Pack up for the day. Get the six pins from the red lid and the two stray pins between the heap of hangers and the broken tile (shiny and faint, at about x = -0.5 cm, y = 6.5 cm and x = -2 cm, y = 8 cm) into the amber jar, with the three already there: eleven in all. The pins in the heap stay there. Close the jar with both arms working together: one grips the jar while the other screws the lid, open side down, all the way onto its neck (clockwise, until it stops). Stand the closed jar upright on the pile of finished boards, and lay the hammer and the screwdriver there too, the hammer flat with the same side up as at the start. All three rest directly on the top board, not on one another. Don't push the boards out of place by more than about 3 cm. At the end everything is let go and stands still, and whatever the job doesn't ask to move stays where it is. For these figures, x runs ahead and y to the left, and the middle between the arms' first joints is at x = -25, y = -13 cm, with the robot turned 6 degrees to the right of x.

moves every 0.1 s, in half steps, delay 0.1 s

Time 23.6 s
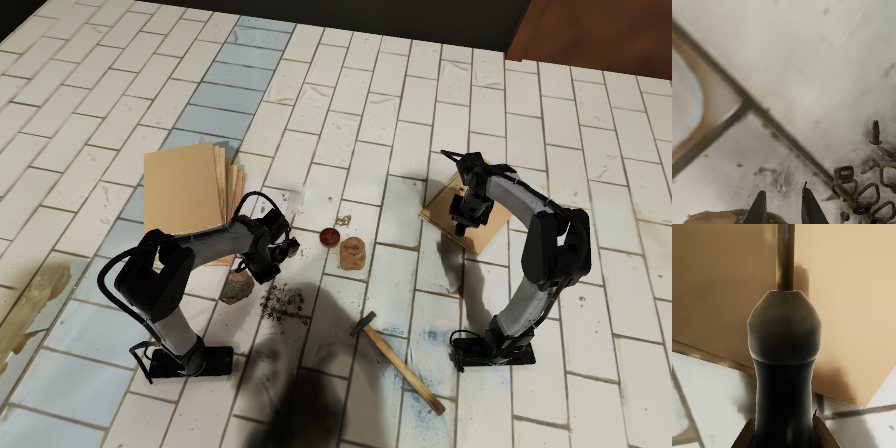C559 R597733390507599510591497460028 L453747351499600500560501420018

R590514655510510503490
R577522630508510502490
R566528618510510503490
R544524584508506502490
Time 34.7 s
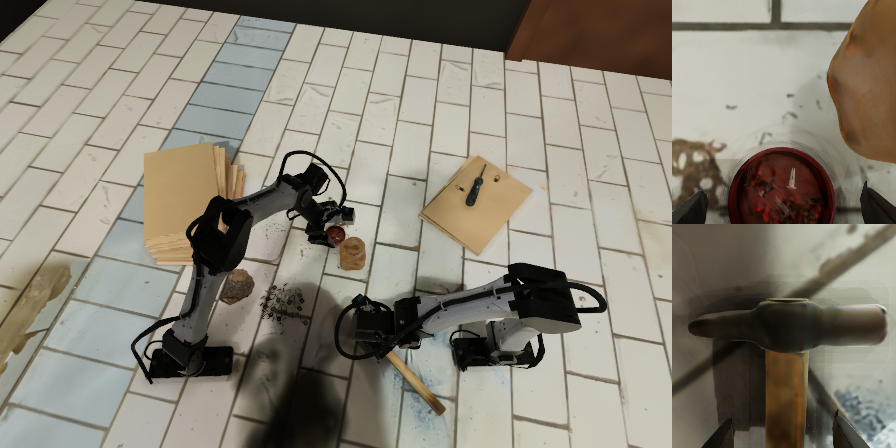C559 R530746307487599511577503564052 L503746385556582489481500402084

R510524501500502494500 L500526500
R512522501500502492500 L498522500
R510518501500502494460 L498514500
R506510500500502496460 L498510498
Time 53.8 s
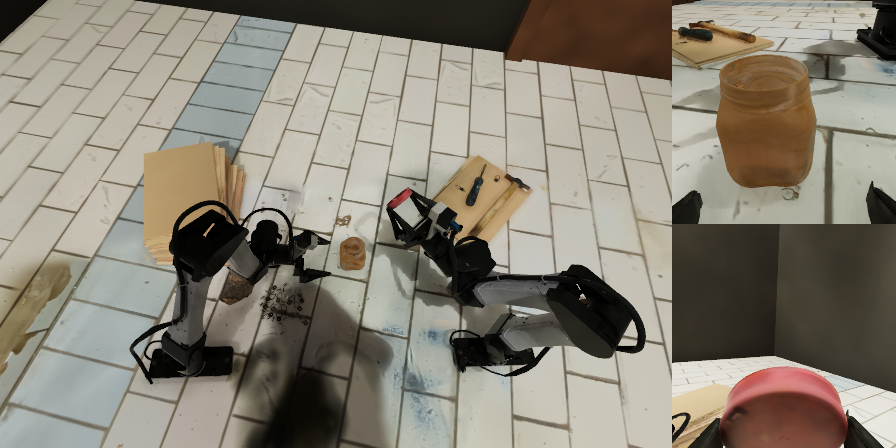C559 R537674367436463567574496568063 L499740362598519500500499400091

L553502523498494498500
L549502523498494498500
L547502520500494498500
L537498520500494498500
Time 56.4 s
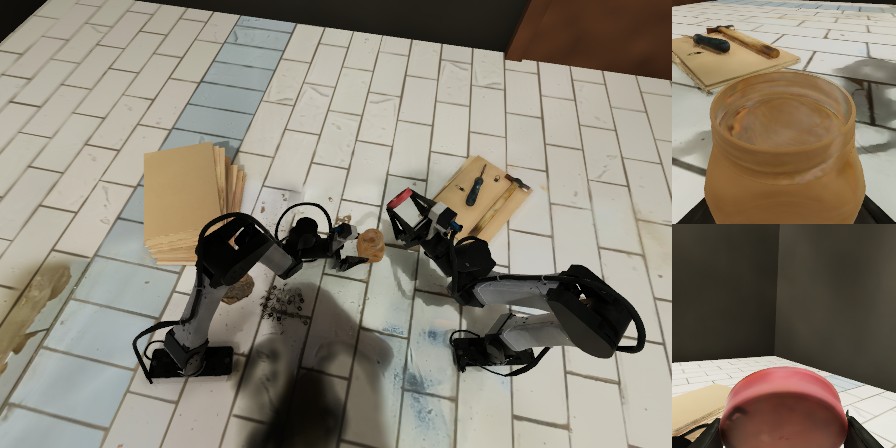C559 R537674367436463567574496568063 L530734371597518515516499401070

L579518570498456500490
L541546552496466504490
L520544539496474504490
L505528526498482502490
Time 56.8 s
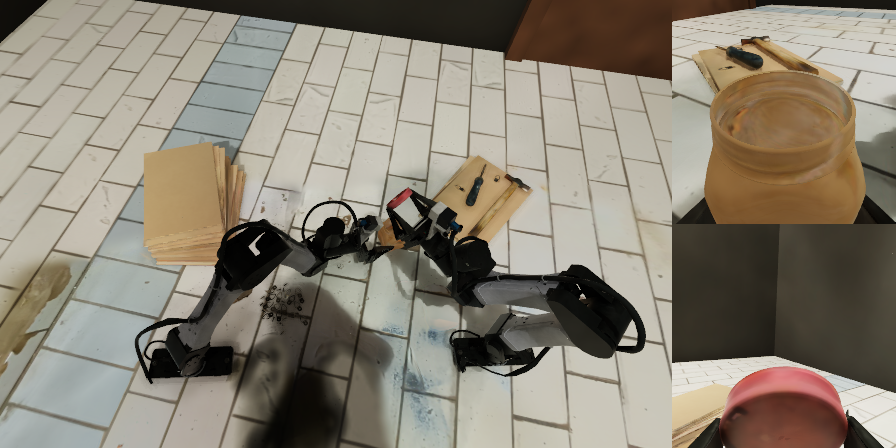C559 R537674367436463567574496568063 L541738378594518529530498405070

L501512518500488500490
L499500510502494498490
L502496508
L502494506
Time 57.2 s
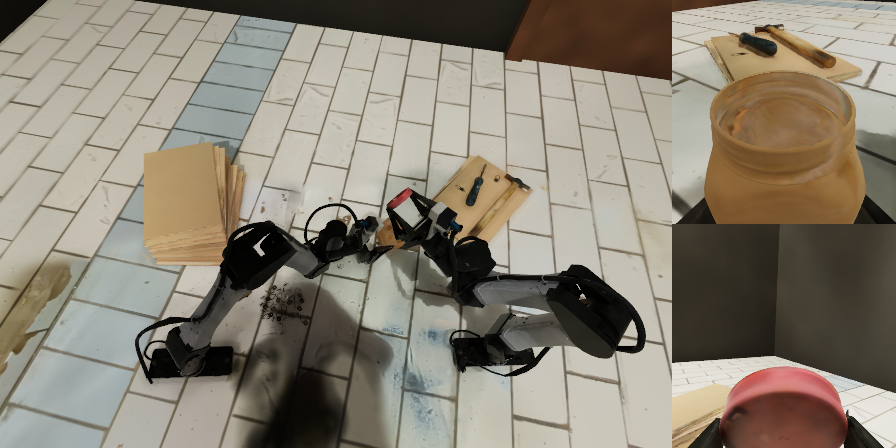C559 R537674367436463567574496568063 L541741380592519534535498406070

L502496504
L502494504
L502494504
L500496504
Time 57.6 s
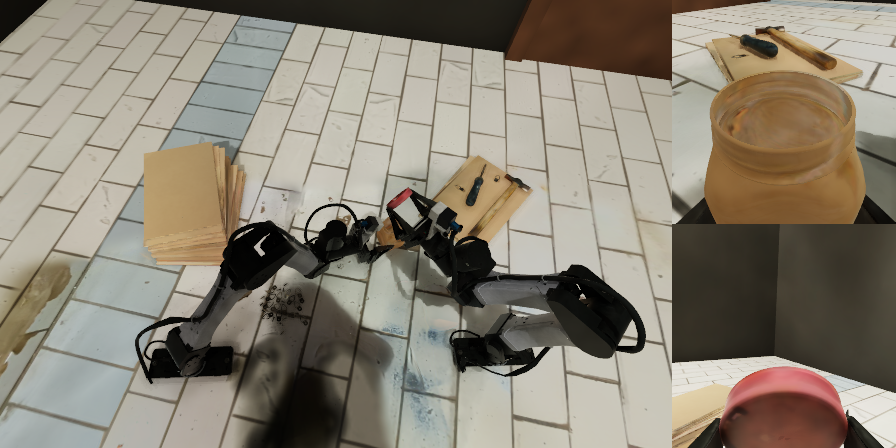C559 R537674367436463567574496568063 L541741380592519534535498406070

L500496502
hold
hold
L500504502
L500508500
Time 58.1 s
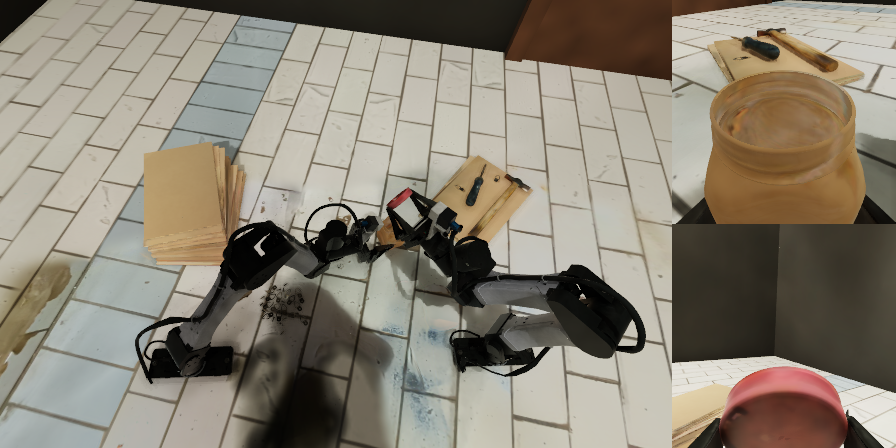C559 R537674367436463567574496568063 L541741380592518535536498407070

L500510500
L500510500
L500506500500500502522
L500502500500500500522
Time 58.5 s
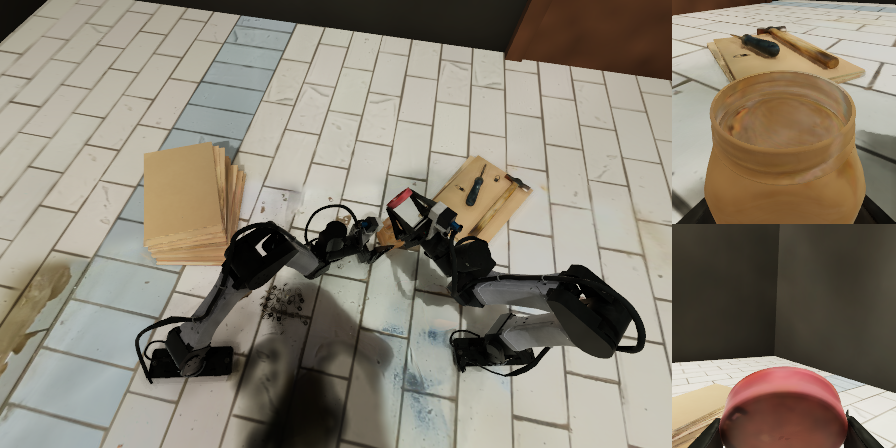C559 R537674367436463567574496568063 L541742380592518535536498407071

L500500500500500500519
hold
L498502500500500498500
L498502500500498496500
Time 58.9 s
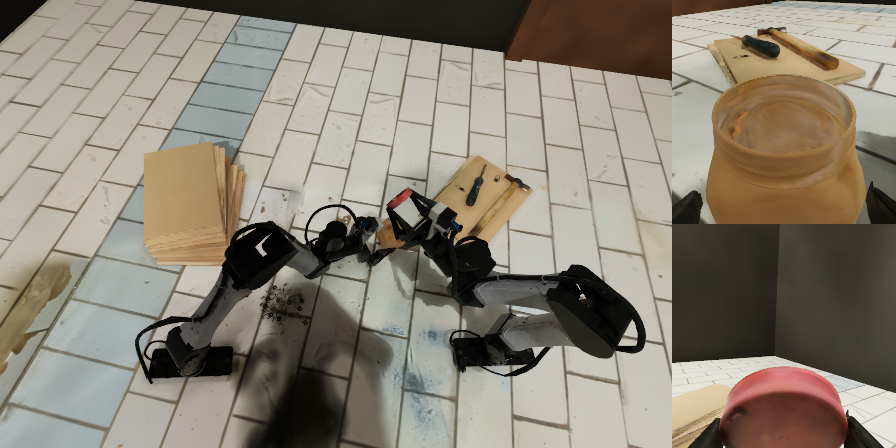C559 R537674367436463567574496568063 L541742380592518535536499407091

L498502498503498490500
L496504498503496486500
L496508496503496486500
L494514494501496486500
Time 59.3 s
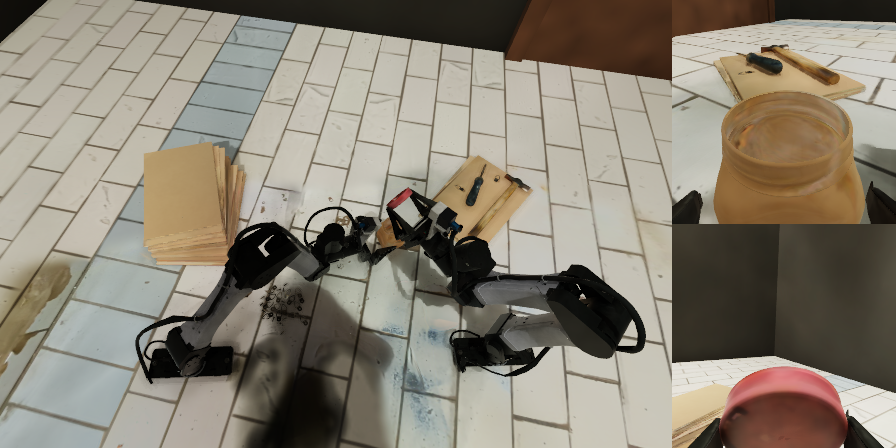C559 R537674367436463567574496568063 L541740381593509537537500407091

L496514494501498490500
L496516496500500492500
L496510498
L498504498
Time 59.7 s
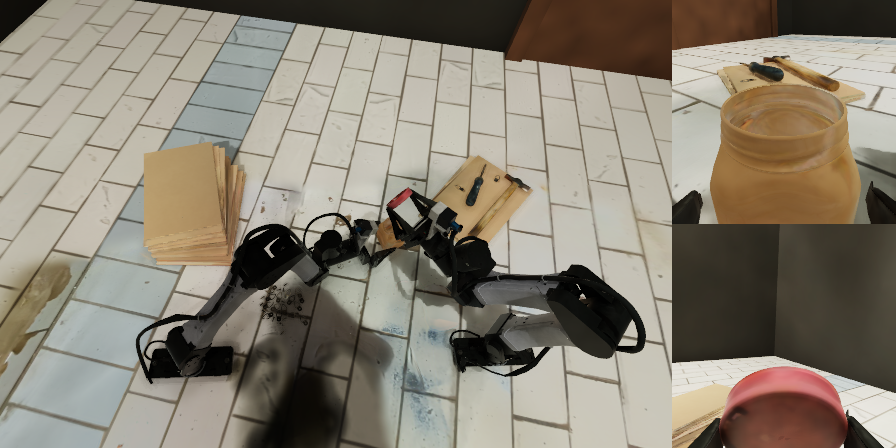C559 R537674367436463567574496568063 L541742380593502538538499407091

hold
hold
hold
hold
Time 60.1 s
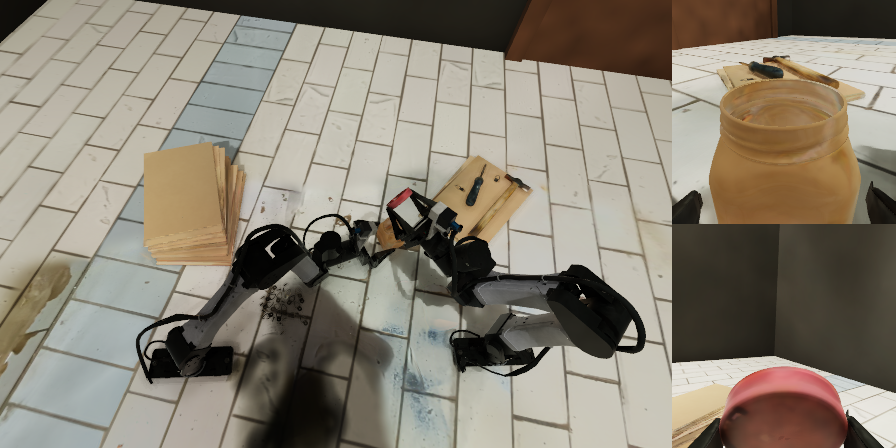C559 R537674367436463567574496568063 L541742380593502538538498407091

hold
hold
hold
R502512504498500500490 L500500500500500498460
R506522506496500498490 L500500500500500498460
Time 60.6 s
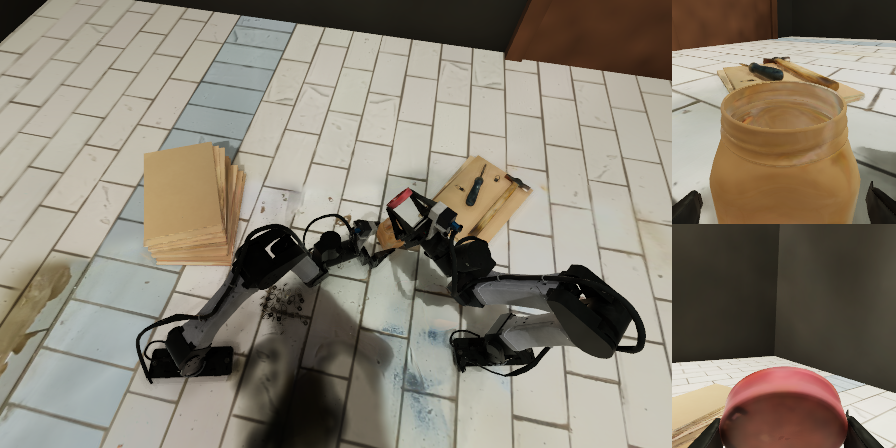C559 R537673367436462567574497568063 L541741380593501538538498407070

R509554516486504491490 L500504500500500500460
R513588527479506483490 L500504500500500502460
R518624535469508476490 L500504500500500500460
R522650537463510472490
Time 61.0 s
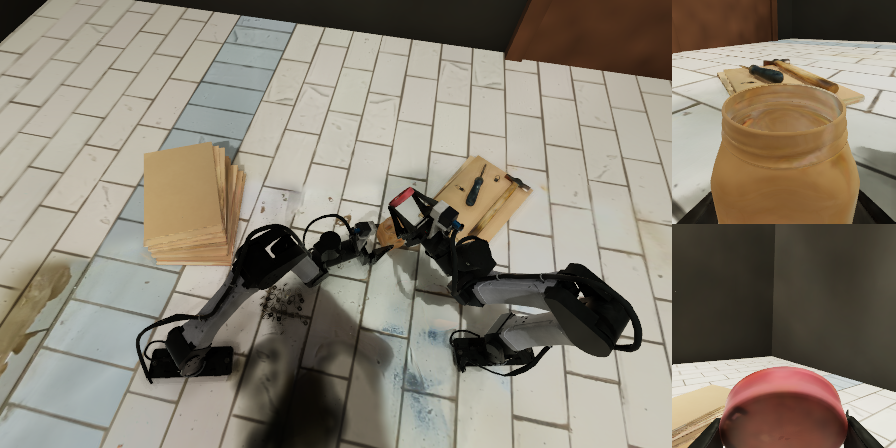C559 R539678370438467571575498566063 L541741380593501538538498407070

R524658537459510472490
R526658535459510472490
R528650531459508474490
R527646527459508474490
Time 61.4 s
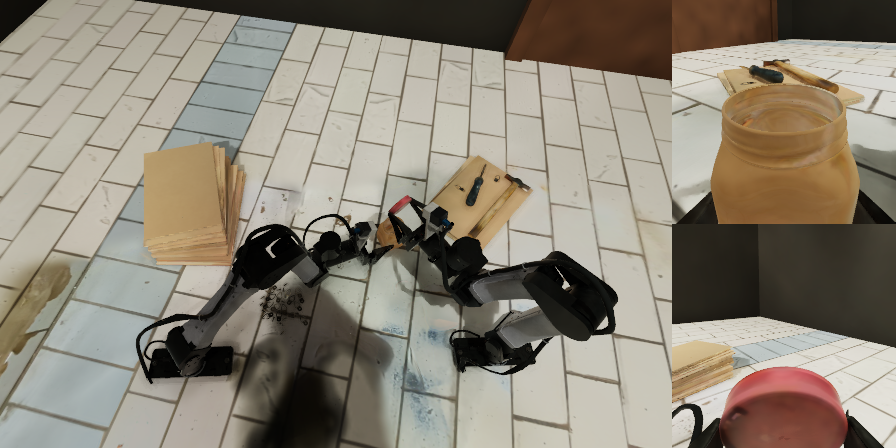C559 R542696375439485578579500561063 L541741380593500538538498407070

R523622519461506474490
R519602513463504474490
R514564507467502476490
R506526506473500481490
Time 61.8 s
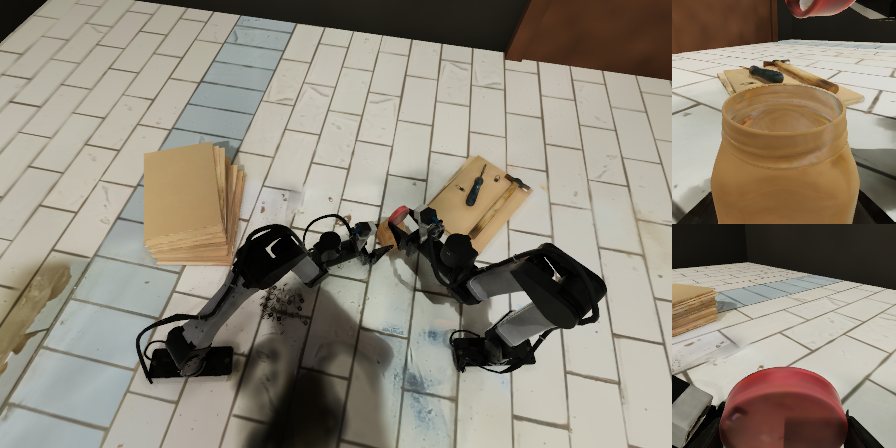C559 R546718378443518580581500558063 L541741380593500538538498407070

R497484510481500487490
R499486510481500487490
R497484512481500487490
R497486512481500487490
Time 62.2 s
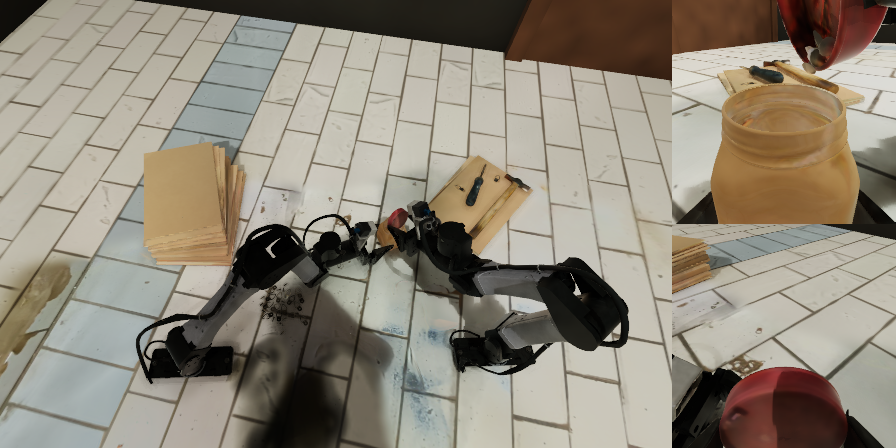C559 R545717379445535576581500558063 L541741380593500538538498407070

R497486512479500487490
R497486512479500485490
R497486514475500483490
R495486514471500480490
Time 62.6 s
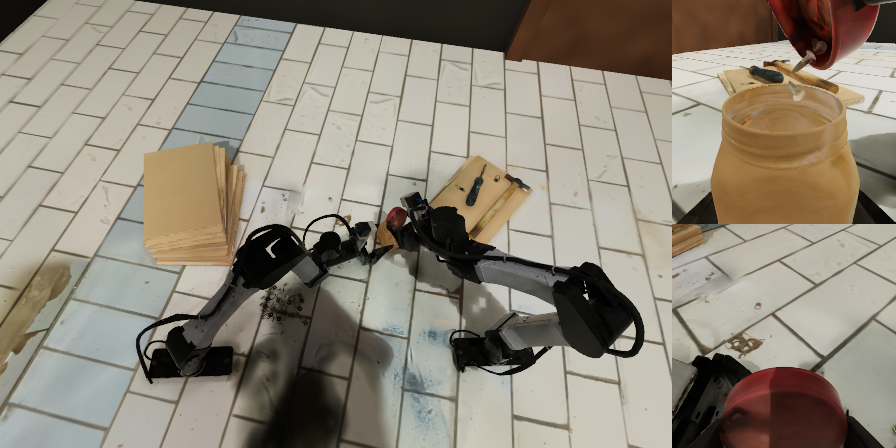C559 R545717379450551570581500558063 L541741380593500538538498407070

R495488516459502472490
R495496516448502465490
R495500516436504459490
R495500514432504454490
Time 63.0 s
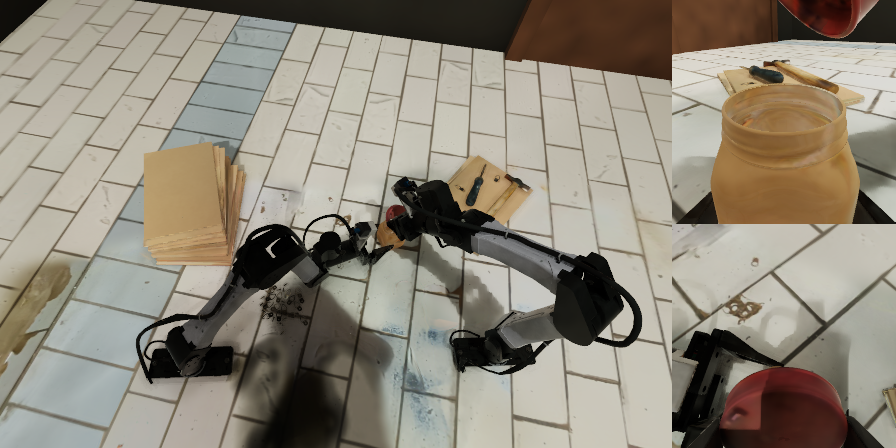C559 R545714379466582547582501558063 L541741380593500538538498407070

R497502514432506454490
R497508512434506455490
R497518512446506463490
R497528512459504472490
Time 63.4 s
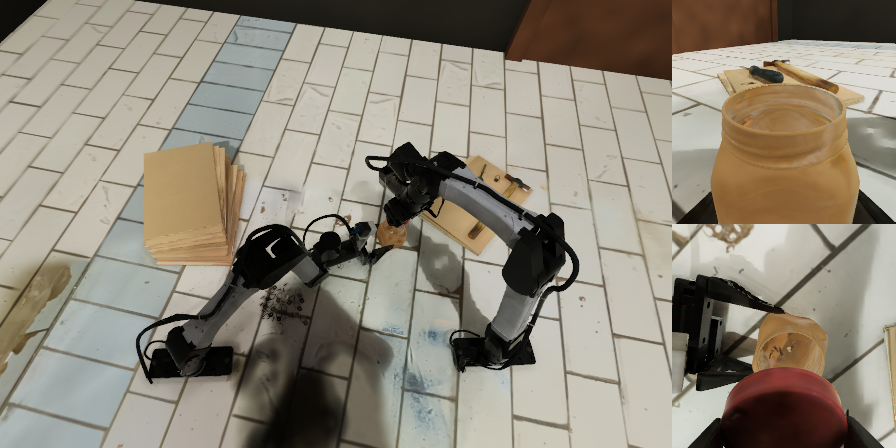C559 R545711379493599510583500556063 L541741380593500538538498407070

R500538508475504483490
R502544506485502489490
R504546500490502493490
R506546498492502494490
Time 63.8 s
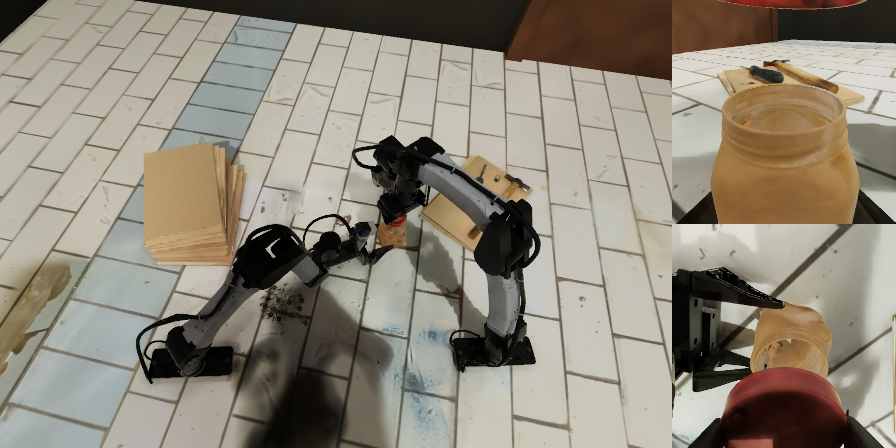C559 R544714381499600502584500555063 L541741380593500538538498407070

R508546494490502493490
R513548489488500491490
R513542489488500493490
R513540489488500491490
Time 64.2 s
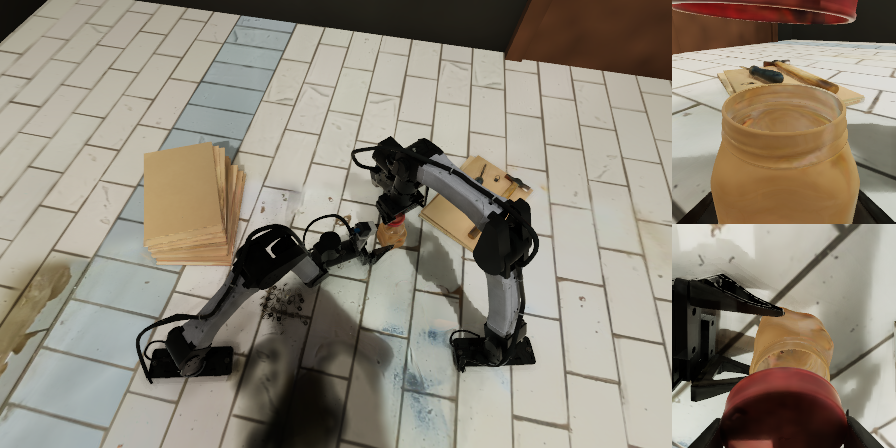C559 R544716382498600503584500555063 L541741380593500538538498407070

R513536489488500491490
R513536489488500491490
R513536489488500493490
R513536489488500493490
R510532491490500493490
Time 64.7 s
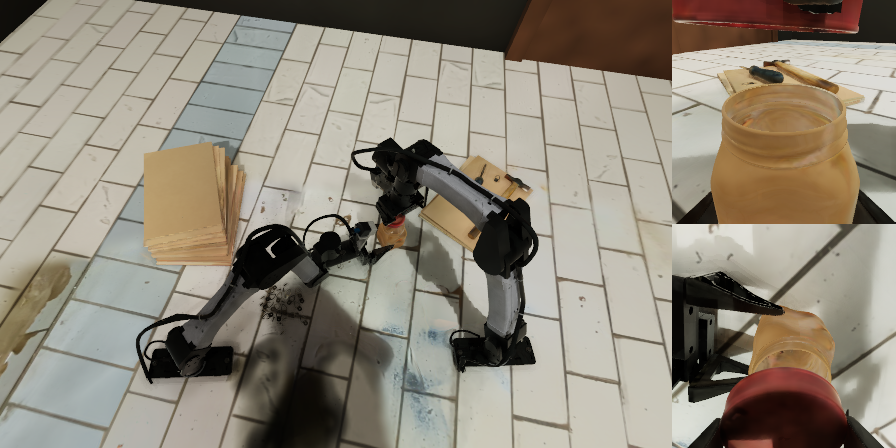C559 R544718381499600501584500555063 L541741380593500538538498407070

R508522494494500496490
R506510498
R504502502
hold
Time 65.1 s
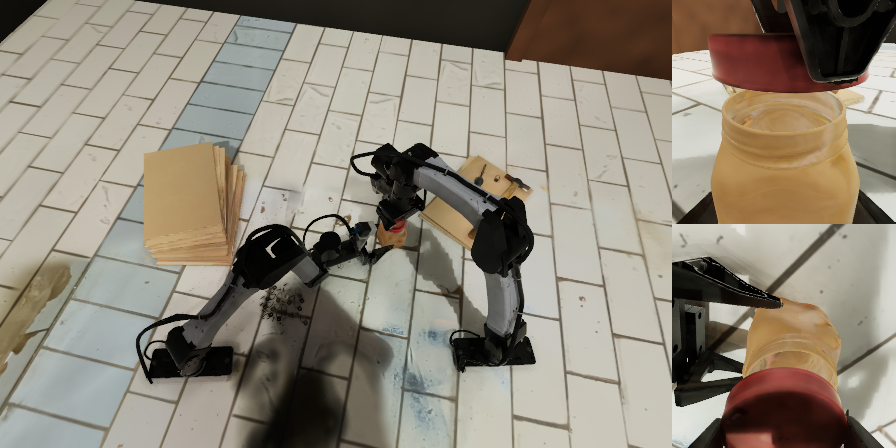C559 R545721380502600498584500554063 L541741380593500538538498407070

hold
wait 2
R500504500500496500490
R502508500500492500490
R504516498500486500490
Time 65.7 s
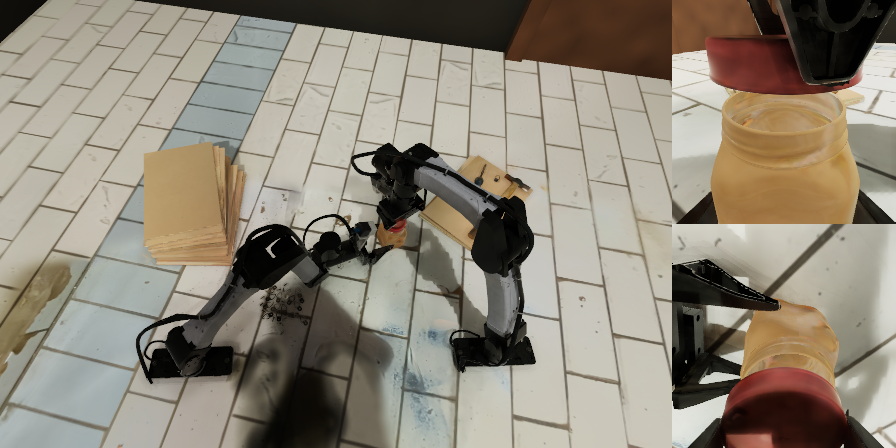C559 R545721380501600498584500555063 L541741380593500538538498407070

R506522498500482500490
R506524498500486500490
R504520498500490500490
R502512496500494500490
